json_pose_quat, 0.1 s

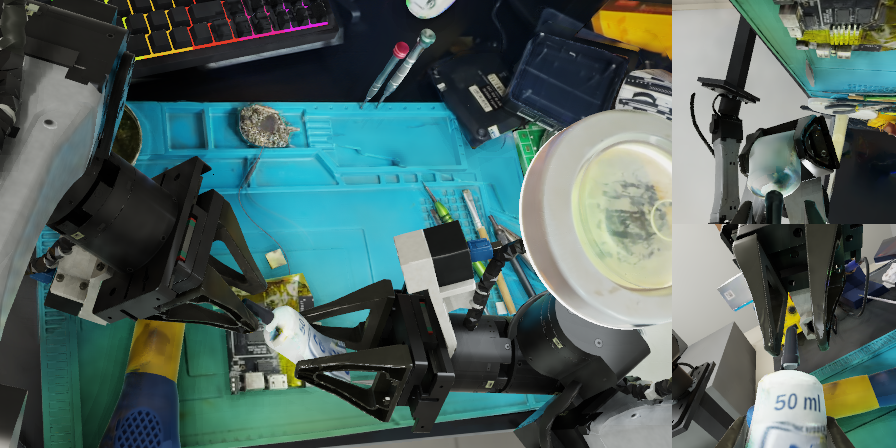R 286 23 114, 9 100 -4, 88 -9 -46, 40. L 312 73 140, -36 -78 -51, 93 -30 -20, 28. Camera 151 200 707, 34 -31 -89, -10 -95 29
{"right": {"position": [0.286, 0.023, 0.114], "rotation": [0.576, -0.630, -0.348, -0.387], "gripper": 0.040}, "left": {"position": [0.312, 0.073, 0.140], "rotation": [0.217, 0.672, 0.549, -0.447], "gripper": 0.028}}

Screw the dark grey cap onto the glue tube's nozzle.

{"right": {"gripper": 0.034}, "left": {"position": [0.309, 0.073, 0.143], "rotation": [0.216, 0.673, 0.547, -0.448], "gripper": 0.029}}
